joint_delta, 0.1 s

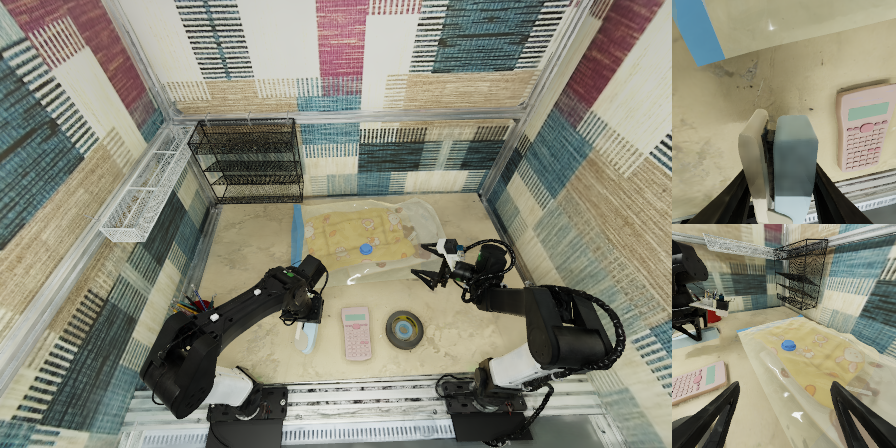R joints -6 87 26 44 -66 -17, 333 -185 157, 49 86 -13, 87 -49 2, 93. L joints -36 80 50 -52 2 -27, 202 150 76, 9 -12 -99, -16 -98 11, 54. Camera -122 65 874, 64 0 -77, -3 -100 -2

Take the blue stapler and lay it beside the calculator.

R485494489457524487501 L497564517457478442494
